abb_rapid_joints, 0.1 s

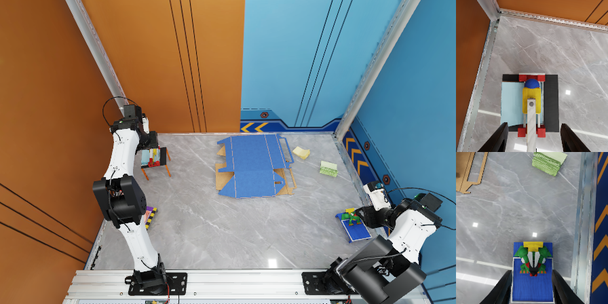R joints -55 67 50 -55 -33 -60, 209 -445 134, 59 10 -80, 18 -98 1, 45. L joints 11 114 115 -60 1 1, 486 398 203, 49 8 -87, 16 -99 0, 55. Camera -135 49 875, 65 1 -76, 0 -100 -1
T_ROB_R: MoveAbsJ [-54.9,66.7,50.3,-55.3,-32.6,-59.9], vmax, fine, tool0;
T_ROB_R: g_MoveTo 44.7;
T_ROB_L: MoveAbsJ [10.5,114.0,114.7,-60.4,0.7,0.9], vmax, fine, tool0;
T_ROB_L: g_MoveTo 55.3;

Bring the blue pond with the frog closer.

T_ROB_R: MoveAbsJ [-53.9,68.2,47.2,-50.5,-31.2,-57.8], vmax, fine, tool0;
T_ROB_R: g_MoveTo 45.6;
T_ROB_L: g_MoveTo 55.7;
